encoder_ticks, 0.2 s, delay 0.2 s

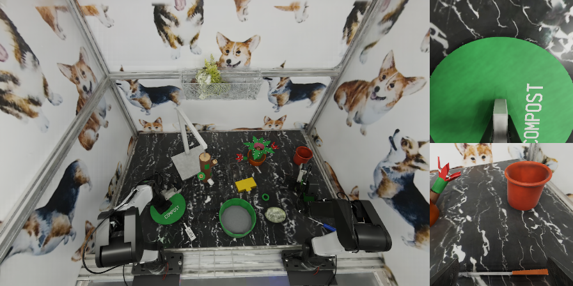R joints -5 84 17 40 7 6, 353 -351 68, 87 -19 -46, -23 -97 -3, 95. L joints 6 81 40 -42 10 54, 234 300 30, 14 -16 -98, -75 -66 1, 12. Camera -129 70 893, 66 -1 -75, -2 -100 -1
1996,3005,2237,2499,2133,2120,95,2119,2968,2504,1567,2162,2665,12

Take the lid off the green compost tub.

1996,3005,2237,2499,2133,2120,95,2118,2961,2488,1594,2186,2660,5
